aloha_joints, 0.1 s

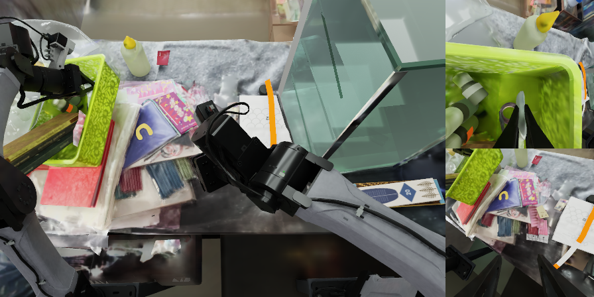R joints 52 94 89 -50 7 25, 274 21 219, 44 39 -81, 47 -87 -16, 57. L joints 12 126 116 -58 31 5, 517 338 137, 42 -43 -80, -9 -90 43, 9. Camera 69 -2 762, 39 0 -92, -2 -100 -1
[0.216, 2.199, 2.032, -1.004, 0.540, 0.092, 0.09, 0.916, 1.637, 1.562, -0.864, 0.130, 0.432, 0.62]

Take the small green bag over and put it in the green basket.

[0.207, 2.201, 2.027, -0.974, 0.521, 0.084, 0.39, 0.916, 1.637, 1.562, -0.864, 0.130, 0.432, 0.63]
